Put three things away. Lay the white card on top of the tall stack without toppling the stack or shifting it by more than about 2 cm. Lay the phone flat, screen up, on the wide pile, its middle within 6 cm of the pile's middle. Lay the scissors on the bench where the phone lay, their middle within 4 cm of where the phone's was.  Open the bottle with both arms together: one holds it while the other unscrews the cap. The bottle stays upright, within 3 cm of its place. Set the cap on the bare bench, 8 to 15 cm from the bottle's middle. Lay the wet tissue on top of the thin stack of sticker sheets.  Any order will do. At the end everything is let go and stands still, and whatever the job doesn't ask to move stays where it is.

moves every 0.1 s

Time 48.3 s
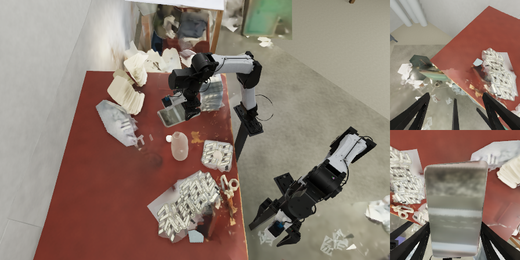C558 R488701395468594487451495587086 L557702278447572455435501576094

R538471436501495509490
R532482436500495507490
R526495434500496505490
R516514434501496503490
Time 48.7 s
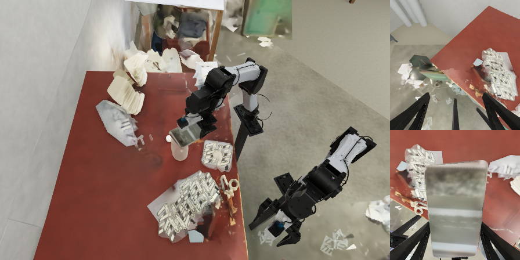C558 R500698374467593484442493581086 L557702278447572455435501576094

R511524434501495502490
R502532437498494501490
R495536438496494501490
R487544442494493500490
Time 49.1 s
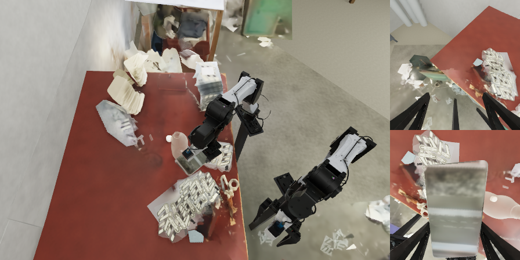C558 R505716352475596487434493575086 L557702278447572455435501576094

R484549443492491498490
R481555445491490497490
R479555446490489497490
R477556448489488496490
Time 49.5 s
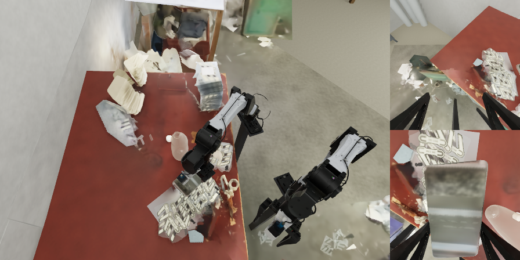C558 R501739339484598484429500571086 L557702278447572455435501576094

R475556451489487496490
R476548457489488497490
R474536461489490499490
R478515468489492502490
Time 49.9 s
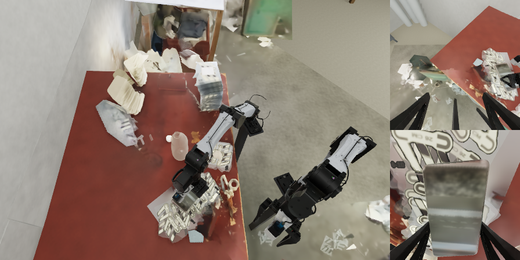C558 R497762330495598482425508565086 L557702278447572455435501576094

R482502473490494504490
R489500482493496503490
R492500486495497503490
R493501487496497503490
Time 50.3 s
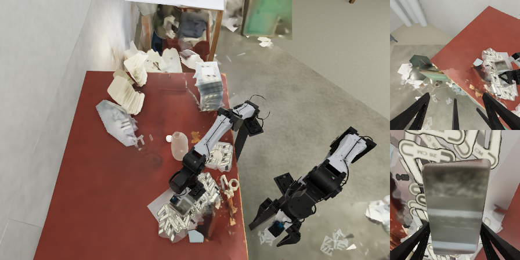C558 R494763326495597477423511563086 L557702278447572455435501576094

R492502487496497503490
R491502488496498503490
R491502489496498504490
R492502489497498504490
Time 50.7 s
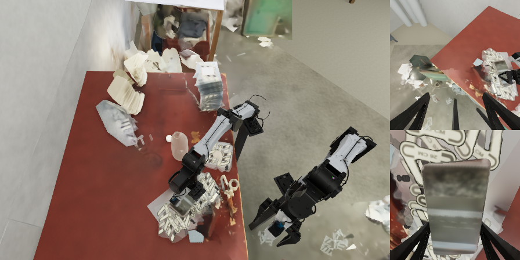C558 R494763326496597476423512563086 L557702278447572455435501576094

R492502490497498504490
R492502490497498504490
R491501490497498504490
R491501490497498504514
R493501492497499503510
R497501496499499502508
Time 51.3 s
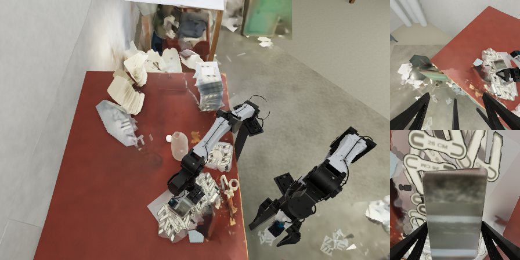C558 R491765322493596472422512561094 L557702278447572455435501576094

R500500500500500500500
R500500500500500500500
R502500502
R504500504
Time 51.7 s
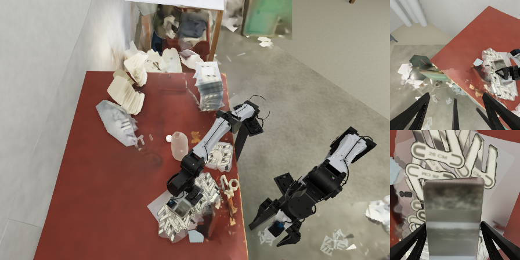C558 R489765320490595469422511561094 L557702278447572455435501576094

R506500506502500497500
R506500507503500497500
R507500507503500497500
R507500507503500497500
R508490511503500497500
R509480514503500497500
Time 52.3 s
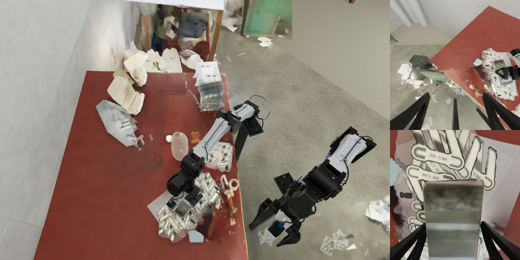C558 R489765320490595469421511561094 L557702278447572455435501576094

R511469516502499497500
R515458518502499498500
R527454513500493500500
R535450507497487503500
